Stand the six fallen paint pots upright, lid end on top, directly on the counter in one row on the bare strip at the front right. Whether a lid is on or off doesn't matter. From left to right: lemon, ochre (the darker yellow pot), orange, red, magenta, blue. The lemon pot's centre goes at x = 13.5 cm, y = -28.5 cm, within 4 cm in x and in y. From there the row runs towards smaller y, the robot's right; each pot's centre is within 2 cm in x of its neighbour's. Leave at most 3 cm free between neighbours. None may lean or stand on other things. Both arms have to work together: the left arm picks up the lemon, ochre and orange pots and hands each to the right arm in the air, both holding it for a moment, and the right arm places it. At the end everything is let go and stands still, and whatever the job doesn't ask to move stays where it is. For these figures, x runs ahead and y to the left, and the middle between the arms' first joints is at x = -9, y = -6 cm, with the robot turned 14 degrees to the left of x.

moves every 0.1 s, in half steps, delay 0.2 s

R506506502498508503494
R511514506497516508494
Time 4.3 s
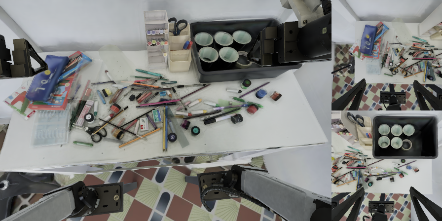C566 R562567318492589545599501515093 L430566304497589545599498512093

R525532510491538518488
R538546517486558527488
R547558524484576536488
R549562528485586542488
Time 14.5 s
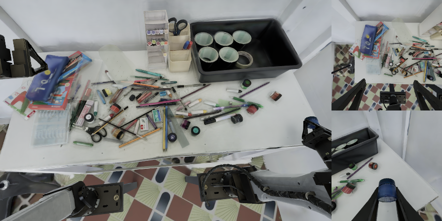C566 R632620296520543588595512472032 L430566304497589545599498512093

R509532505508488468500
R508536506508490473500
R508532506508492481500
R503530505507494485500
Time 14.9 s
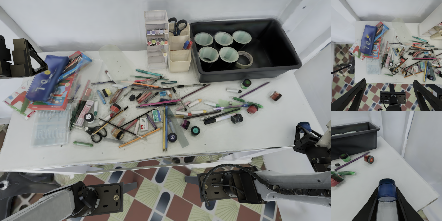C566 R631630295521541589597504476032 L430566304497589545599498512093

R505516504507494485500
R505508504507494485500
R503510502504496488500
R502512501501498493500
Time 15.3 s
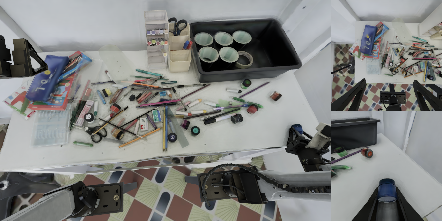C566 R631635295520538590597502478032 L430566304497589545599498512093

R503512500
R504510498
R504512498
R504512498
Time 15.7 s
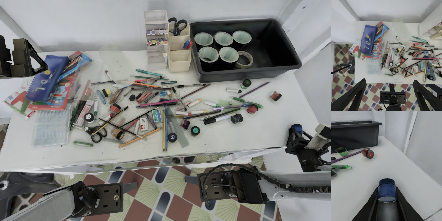C566 R631635295519536591598501479032 L430566304497589545599498512093

R504512498
R502510497
R502510497
R502510497
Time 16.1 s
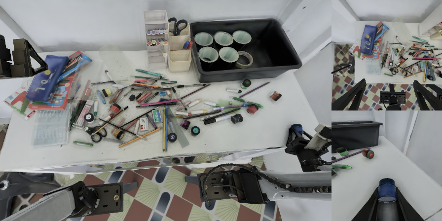C566 R631635295519535592598501480032 L430566304497589545599498512093

R502510497497502500523
R502510497497502500523
R501506498497502500514
R498506499
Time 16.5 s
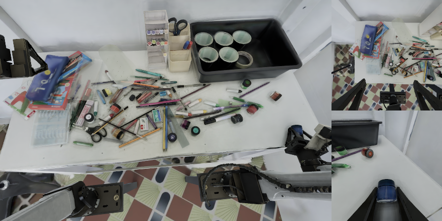C566 R632636295520536591598499479047 L430566304497589545599498512093

R497506500
R496504499
R497504500
R497502500496500502500
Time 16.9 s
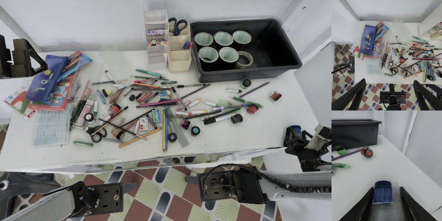C566 R632636295520536591598499479054 L430566304497589545599498512093

R499500502485500506500
R500496500475502509500
R502492504454502512500
R502488504442502518500
R499488504427500521500
R494488501417500524500
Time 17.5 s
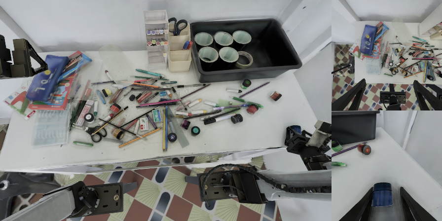C566 R633637297519554582598499478054 L430566304497589545599498512093

R487492494409502528500
R483494486405502527500
R483496476402504527500
R482504468401508529500
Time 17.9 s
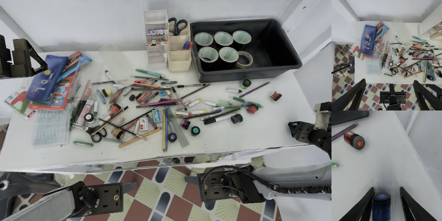C566 R634637301511585552598499481054 L430566304497589545599498512093

R479510463401510529500
R478504460405510527500
R481494462421510519500
R484486465435510515500
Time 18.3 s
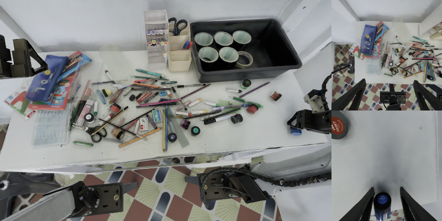C566 R633642301499600505598502482054 L430566304497589545599498512093

R483486466454508510500
R484488472470508509500
R483488479482508506500
R489488489492506507500
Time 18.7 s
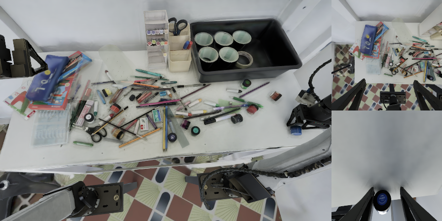C566 R633643298495598480598501481054 L430566304497589545599498512093

R494488498498506503500
R496488505
R498490506
R498490509
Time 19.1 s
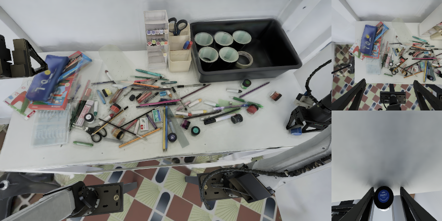C566 R631643295492596473598502479054 L430566304497589545599498512093

R500492510
R501494508
R501496506
R501496506
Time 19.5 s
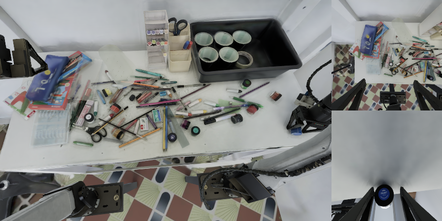C566 R632643295492596473597502477054 L430566304497589545599498512093

R499496504
R499496504
R500498503
hold
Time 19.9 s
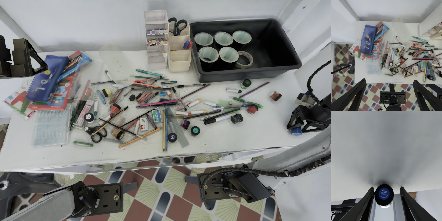C566 R631642295492596474597502477054 L430566304497589545599498512093

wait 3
R498498499
R498498496
R495498493
R491498488
R490498487
R493496487
R496496492
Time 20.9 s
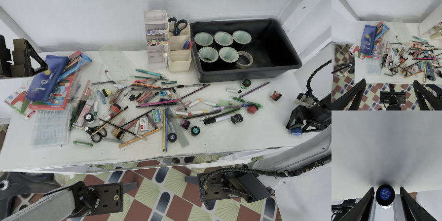C566 R631643295491596474597503477054 L430566304497589545599498512093

R498498493
R498500493
R499500492
R501500493
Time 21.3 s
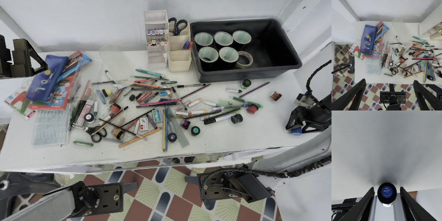C566 R630642294491596474597503477054 L430566304497589545599498512093

R501498496
hold
hold
hold
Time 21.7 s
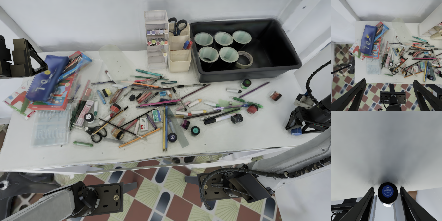C566 R630642294492596474597502477054 L430566304497589545599498512093

hold
R500500497500498500460
R498502499500500500460
R500500500500500500465
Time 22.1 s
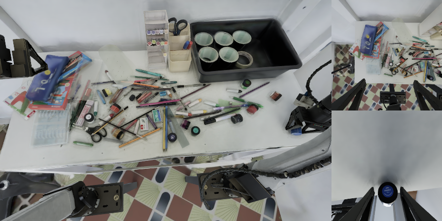C566 R630642294492596474597502478045 L430566304497589545599498512093

R500500500500500500468
R500500500500500500468
R500500500500500500468
R502490501499500502504
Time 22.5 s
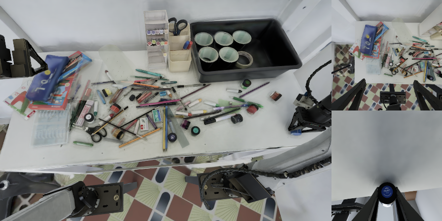C566 R630642294492596474598502478032 L430566304497589545599498512093

R500482503
R500454503498500506500
R501430506498500506500
R492420529527498521500
R474424549554498535500
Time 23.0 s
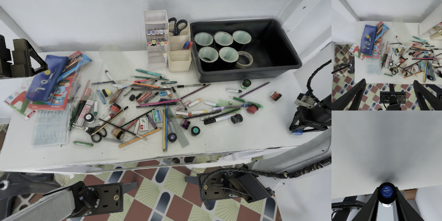C566 R630638295492596474598502478032 L430566304497589545599498512093

R473436550585494544500
R477444551606492543500
R492454539617490529500
R501462534620488516500
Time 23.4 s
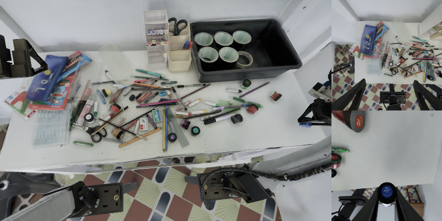C566 R630628299479598499596520481032 L430566304497589545599498512093

R510466529621488496500
R522462527623490480500
R524458521621494463500
R530452516621498450500
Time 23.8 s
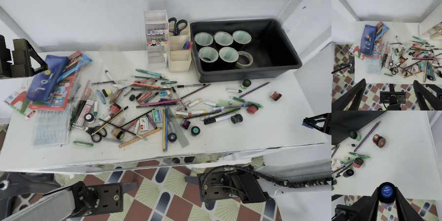C566 R629623298471579554593536498032 L430566304497589545599498512093

R531460509610502442500
R533466500601506437500
R523498493570506443500
R516526487546506452500
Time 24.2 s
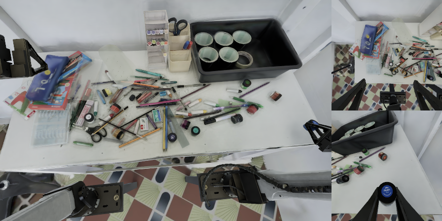C566 R630620295486548587598516507032 L430566304497589545599498512093

R508544493529504470500
R501556498521502486500
R500556503515500497500
R499550504512500501500
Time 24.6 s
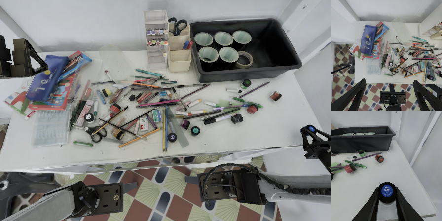C566 R630625292496536593600499505032 L430566304497589545599498512093

R502538504512500501500
R500530503512500501500
R499522504510500503500
R498516503510500503500
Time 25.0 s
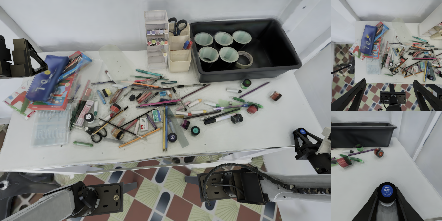C566 R630633292496535594600498505032 L430566304497589545599498512093

R498510503509500505500
R496510502509500507500
R494510501508500506500
R496510502507500508500
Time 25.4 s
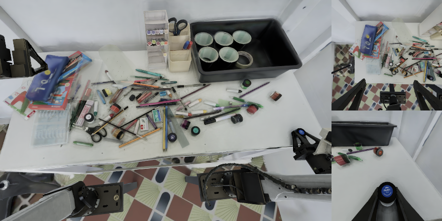C566 R630634293496533594600496505032 L430566304497589545599498512093

R496510502507502508500
R496510502507502508500
R494508501505502507500
R496508499501500506500
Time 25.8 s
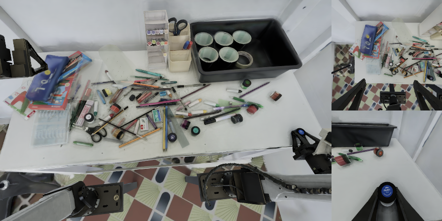C566 R630634293496531595600496505032 L430566304497589545599498512093

R496508499
R496508499
R497508498
R498508499
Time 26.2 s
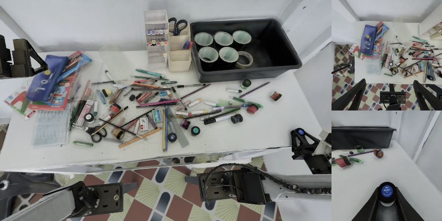C566 R630634293496528596600497505032 L430566304497589545599498512093

R498508499
R498508499
R498508499
R500508497
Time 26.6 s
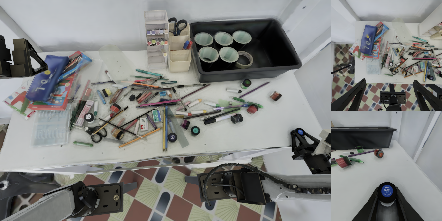C566 R630634293496528596600498505032 L430566304497589545599498512093

R500506497
R500504500
R500504500
R500504500
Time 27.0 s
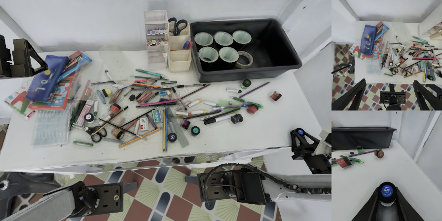C566 R630634293496528596600498505032 L430566304497589545599498512093

R501504498
R501504498
R501504498
R501504498497500500524 L511506499499508502494
R501504498497500500524 L523512500499514502494
R500494500502500501515 L552530498495534503488
R497488500 L577540497495550506488
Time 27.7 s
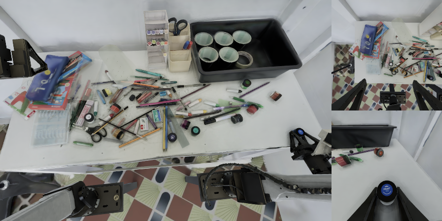C566 R630635292496531595600498505054 L431567304498590544599498510088

R497466498 L599546494497566508488
R498444496 L607544493498572509488
R494416495501498506500 L612546494501576508488
R494390495501498508500 L612548494502578507488
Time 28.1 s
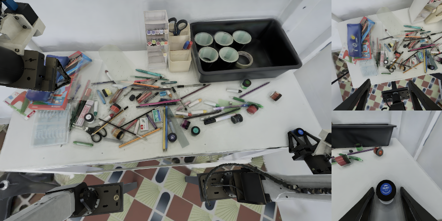C566 R630635292495534594600500505055 L446577302507593536598500481070

R485388506494494521500 L612550494501580506492
R469400516483490538500 L611546496502580504500
R445430528467488558500 L614548498503580502500
R426448536454488571500 L614558501500580503500
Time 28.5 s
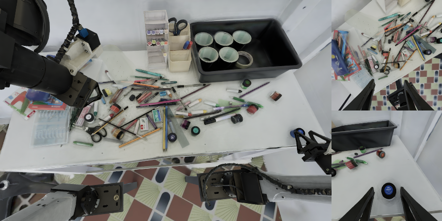C566 R629627291491542590599508507055 L461585300516594529585502447058

R416456538440496573500 L615562499499580502500
R419458535429502567500 L615562499500580500500
R421456535420510556500 L615560497500580497500
R427458534414516547500 L617560493500580497500
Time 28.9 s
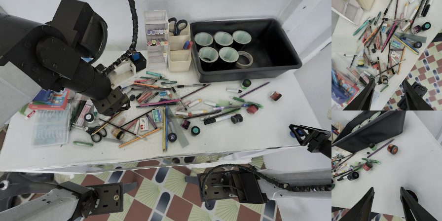C566 R619625296467560573591541508055 L479594298523596518556502417058

R426462533410526533500 L617558493500580497500
R426464533406532522500 L619558492499582494500
R424464534406538502500 L619552495501582493500
R427464537407542488500 L622546497500582490500
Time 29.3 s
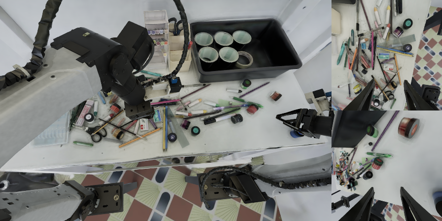C566 R607626302452579538581557483055 L496606296525597505519500402057

R430466537417548470500 L619544495500580490500
R435468538424550458500 L614548491499578489500
R454482535445548457500 L587550487497564490500
R470494535463544460500 L566550488496550492500
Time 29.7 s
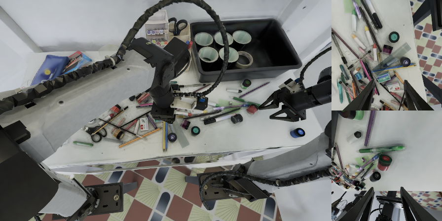C566 R594627308462593497581532451055 L514616296525596493479498402057

R490510525481536475500 L539538490496532492500
R501514521493528487500 L523524493496518492500
R501502521504518495500 L513508493498510493500
R499496524510512500500 L510504490497508495500
